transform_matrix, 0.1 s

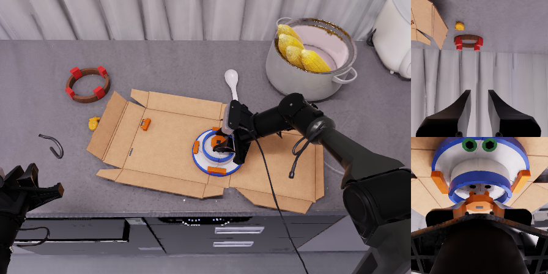R 373 -53 66, 11 70 -71, -99 16 0, 40. L 231 339 203, 91 16 -39, -17 98 0, 20. Camera -8 -2 711, 52 -2 -85, -3 -100 0
right matrix: -0.110 -0.987 0.114 0.373 -0.700 0.159 0.696 -0.053 -0.705 -0.003 -0.709 0.066; gripper: 0.040
left matrix: -0.387 -0.174 0.906 0.231 -0.071 0.985 0.159 0.339 -0.919 -0.002 -0.393 0.203; gripper: 0.020

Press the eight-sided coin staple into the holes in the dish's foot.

right matrix: -0.111 -0.987 0.114 0.373 -0.698 0.159 0.698 -0.053 -0.707 -0.002 -0.707 0.066; gripper: 0.000
left matrix: -0.388 -0.173 0.905 0.231 -0.069 0.985 0.159 0.339 -0.919 -0.001 -0.394 0.203; gripper: 0.019
